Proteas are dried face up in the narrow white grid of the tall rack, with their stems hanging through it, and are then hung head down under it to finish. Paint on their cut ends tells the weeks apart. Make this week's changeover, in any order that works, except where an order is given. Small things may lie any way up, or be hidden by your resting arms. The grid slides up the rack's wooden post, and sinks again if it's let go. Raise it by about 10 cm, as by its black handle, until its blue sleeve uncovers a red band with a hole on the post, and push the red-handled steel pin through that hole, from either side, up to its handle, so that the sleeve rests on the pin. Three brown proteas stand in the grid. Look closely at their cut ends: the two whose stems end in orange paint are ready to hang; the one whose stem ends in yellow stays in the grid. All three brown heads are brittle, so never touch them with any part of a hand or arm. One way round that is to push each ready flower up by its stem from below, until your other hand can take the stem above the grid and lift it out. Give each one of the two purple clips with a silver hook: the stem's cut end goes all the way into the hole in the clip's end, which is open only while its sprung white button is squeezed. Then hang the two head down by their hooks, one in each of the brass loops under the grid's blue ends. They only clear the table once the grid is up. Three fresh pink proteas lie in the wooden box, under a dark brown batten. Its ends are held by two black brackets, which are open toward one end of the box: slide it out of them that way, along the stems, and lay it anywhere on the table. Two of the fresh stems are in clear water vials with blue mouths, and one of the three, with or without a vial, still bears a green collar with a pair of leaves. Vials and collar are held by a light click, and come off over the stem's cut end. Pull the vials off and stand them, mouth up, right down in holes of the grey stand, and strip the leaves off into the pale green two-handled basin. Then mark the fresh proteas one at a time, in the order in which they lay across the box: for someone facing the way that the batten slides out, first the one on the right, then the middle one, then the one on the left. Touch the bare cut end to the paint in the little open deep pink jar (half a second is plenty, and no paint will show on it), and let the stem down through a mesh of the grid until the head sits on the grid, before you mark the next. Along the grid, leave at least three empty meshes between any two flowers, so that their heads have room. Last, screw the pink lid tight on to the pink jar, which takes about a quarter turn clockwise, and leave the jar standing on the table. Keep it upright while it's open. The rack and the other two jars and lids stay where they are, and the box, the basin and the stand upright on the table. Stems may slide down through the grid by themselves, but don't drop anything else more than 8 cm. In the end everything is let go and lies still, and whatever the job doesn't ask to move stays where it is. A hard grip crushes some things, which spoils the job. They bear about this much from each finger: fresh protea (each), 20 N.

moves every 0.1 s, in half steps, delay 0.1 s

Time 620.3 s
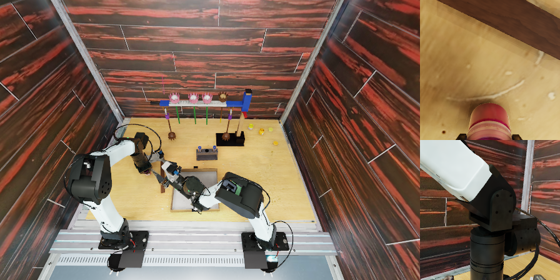C551 R447657339420471552556493583055 L419709358500600503558503418031

L501498496498500501528
L499496498500500500518
L500494500500500500511
L500494500
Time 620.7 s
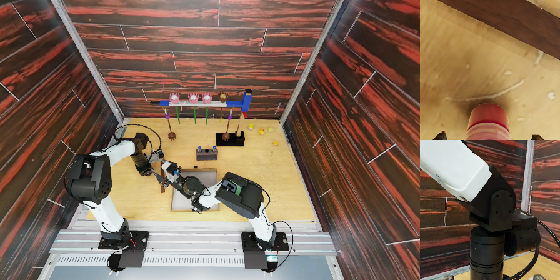C551 R447657339420471552556493583055 L419709358500600503558503418059

L500486500
L500478500
L500452500
L501426502
L497402497
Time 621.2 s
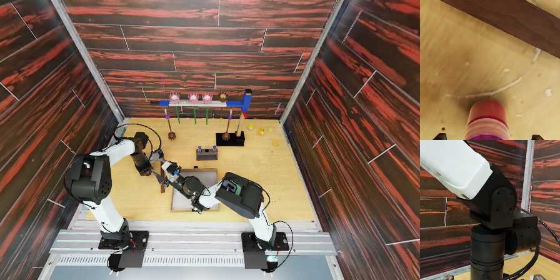C551 R447657339420471552556493583055 L420706358500600502558502418059

L491388486
L479386465
L468390449
L461404441
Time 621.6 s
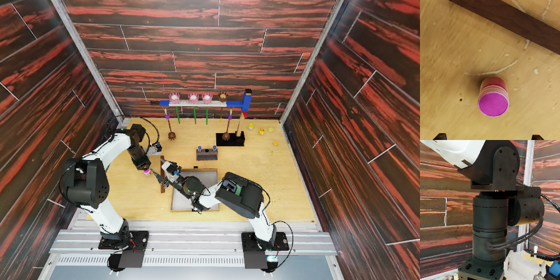C551 R447657339420471552556493583055 L418691358500600505558504419059

L461414441
L470434451
L479448460
L487464472
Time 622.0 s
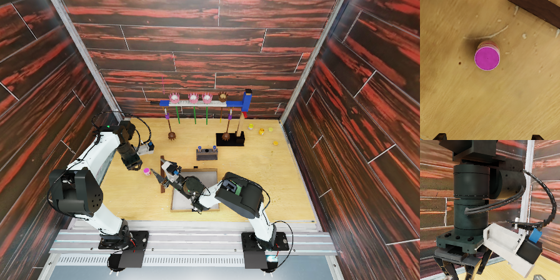C551 R447657339420471552556493583055 L414683351500600503559503419059

L493472483
L495474491
L494476494
L494476495
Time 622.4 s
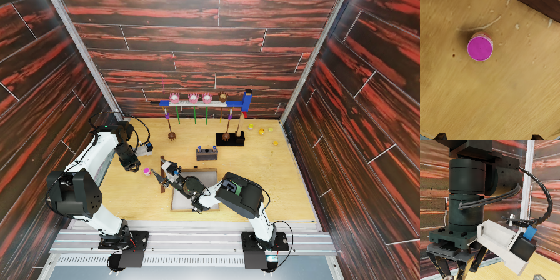C551 R447657339420471552556493583055 L413682350500600501558501419059

L494476495
L494476495
L494476495
L494476495
L494476495
L495480497
L497484497
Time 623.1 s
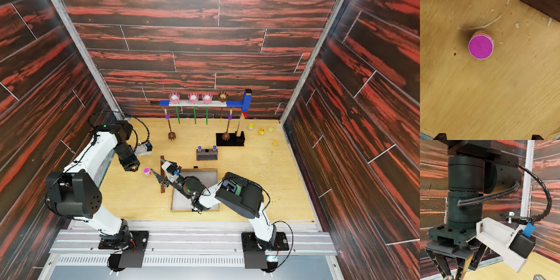C551 R447657339420471552556493583055 L413681349500600502558502419059

L497484497
L497484497
L497484497
L497486497
L497486497
L498486499
L499490498
L499490498
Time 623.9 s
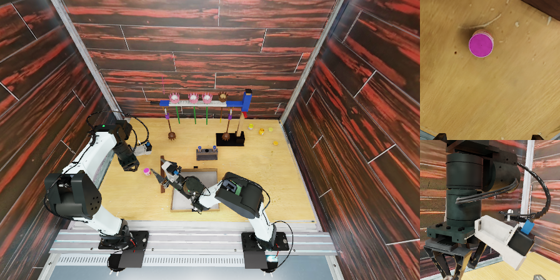C551 R447657339420471552556493583055 L413680349500600502558502418059

L499492498
L499492498
L499492498
L499492498
L499492498
L499492498
L500494500
hold
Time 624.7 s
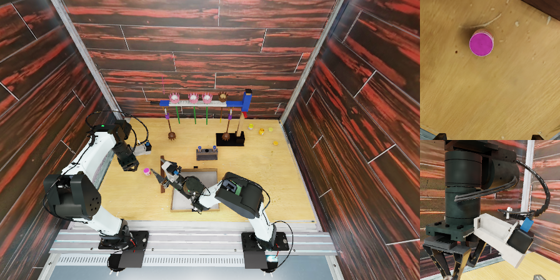C551 R447657339420471552556493583055 L412679349500600503558503418059

hold
hold
hold
hold
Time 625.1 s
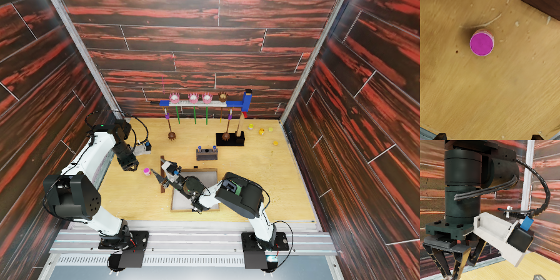C551 R447657339420471552556493583055 L412679349500600503558503418059

hold
hold
hold
hold
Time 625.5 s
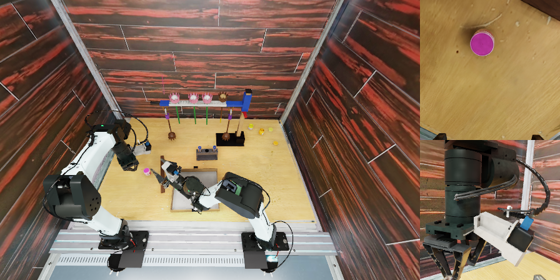C551 R447657339420471552556493583055 L412679349500600503558503418059

done
